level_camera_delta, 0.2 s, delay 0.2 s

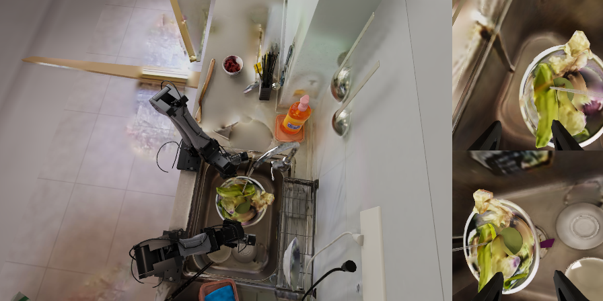R 51 1225 90, 47 85 25, -16 36 -92, 56. L 34 1223 357, 50 87 -3, 24 -17 -96, 56. Camera 1428, 0 94 35, 100 0 0

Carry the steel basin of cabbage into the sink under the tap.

R484511495502506509501 L500501501500500500501
